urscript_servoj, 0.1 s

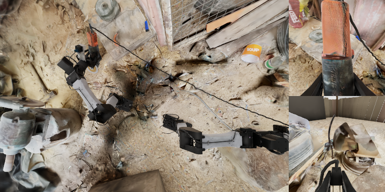R joints -68 91 74 7 -1 0, 194 -709 333, 38 -91 -17, -92 -39 0, 21. L joints 60 68 63 -43 52 40, 260 415 266, 89 -4 -46, -3 -100 2, 52. Camera 158 -122 1091, -5 17 -98, 34 -92 -18
servoj([-1.1892, 1.5899, 1.2949, 0.1222, -0.0150, -0.0060]) # right
rq_move(198) # right
servoj([1.0465, 1.1854, 1.1042, -0.7552, 0.9096, 0.6912]) # left
rq_move(115) # left

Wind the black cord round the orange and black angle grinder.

servoj([-1.1364, 1.3384, 1.1251, 0.0424, -0.1156, -0.0214]) # right
rq_move(255) # right
servoj([0.9891, 1.0669, 1.0069, -0.7005, 0.8768, 0.6036]) # left
rq_move(227) # left
